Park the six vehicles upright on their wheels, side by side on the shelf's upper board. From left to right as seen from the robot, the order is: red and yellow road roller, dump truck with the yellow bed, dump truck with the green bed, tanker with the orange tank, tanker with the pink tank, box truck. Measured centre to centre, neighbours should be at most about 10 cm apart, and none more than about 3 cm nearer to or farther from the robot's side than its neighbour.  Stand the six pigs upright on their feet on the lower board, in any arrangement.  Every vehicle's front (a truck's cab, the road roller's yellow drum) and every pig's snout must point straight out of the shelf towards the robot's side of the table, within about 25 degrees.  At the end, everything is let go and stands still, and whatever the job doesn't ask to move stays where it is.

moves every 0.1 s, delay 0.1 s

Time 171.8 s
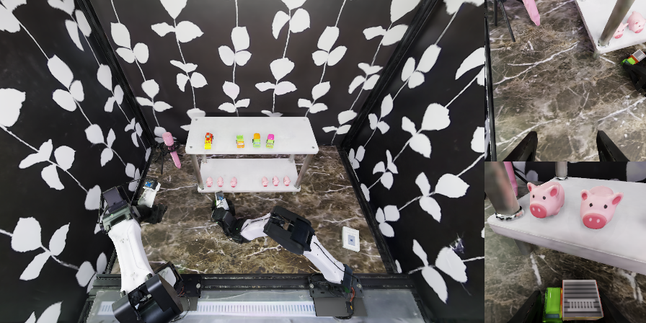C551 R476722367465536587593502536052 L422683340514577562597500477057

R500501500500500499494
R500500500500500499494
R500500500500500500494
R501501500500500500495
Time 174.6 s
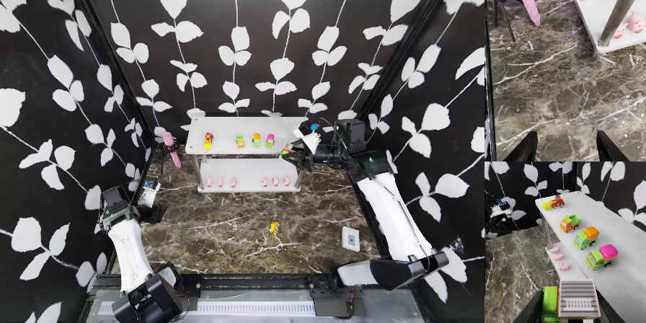C551 R539624363416538539542500591046 L422683340514577562597500477057

R511508531503470512500
R505516527502476510500
R501517523501481509500
R496515512502489506500
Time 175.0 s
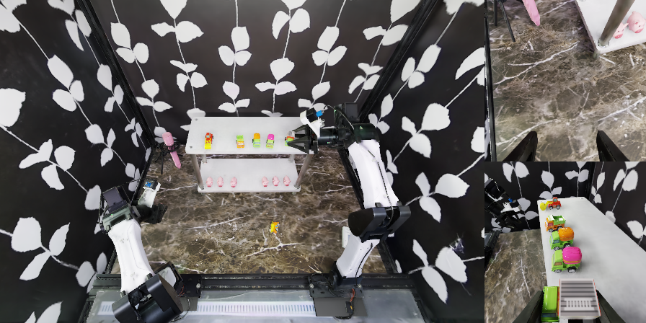C551 R544630381407532520520499598046 L422683340514577562597500477057

R493509507504495504500
R494504497501497503500
R495500492499498503500
R497500491497499501500
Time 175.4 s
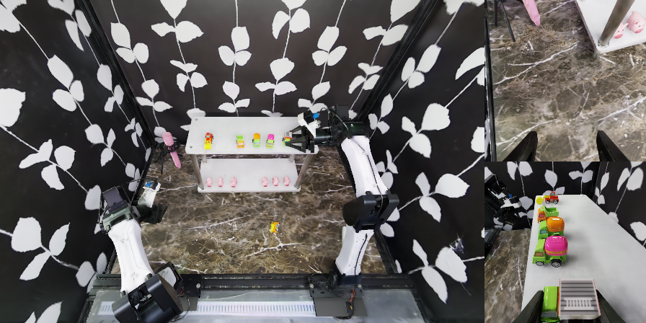C551 R544636386406529516516497599046 L422683340514577562597500477057

R497500491496499501500
R497500491496499501500
R497500491496499501500
R497500491496499501500
R497500491496499501500
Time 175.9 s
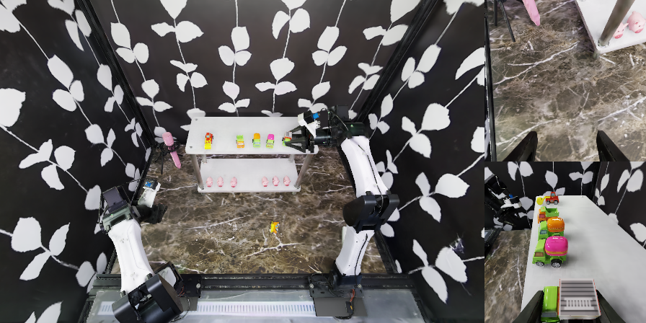C551 R544636386405528515515497599046 L422683340514577562597500477057

R497500492496499500500
R498500493497500500500
R498500495
R498500495
